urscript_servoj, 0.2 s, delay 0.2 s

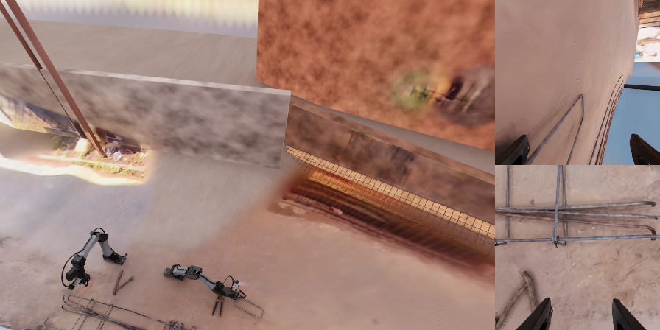R joints 0 75 74 -65 0 0, 299 -308 228, 40 0 -91, 1 -100 0, 55. L joints 82 143 99 20 -14 -90, 56 976 69, -12 91 -39, 6 40 91, 92. Camera 646 1150 2292, -68 -16 -71, -22 98 0
servoj([0.0048, 1.3159, 1.2942, -1.1308, -0.0011, 0.0014]) # right
rq_move(103) # right
servoj([1.4238, 2.4949, 1.7347, 0.3436, -0.2498, -1.5701]) # left
rq_move(2) # left

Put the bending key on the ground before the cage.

servoj([1.4157, 2.3461, 1.6858, 0.0323, -0.2296, -1.6336]) # left
rq_move(0) # left
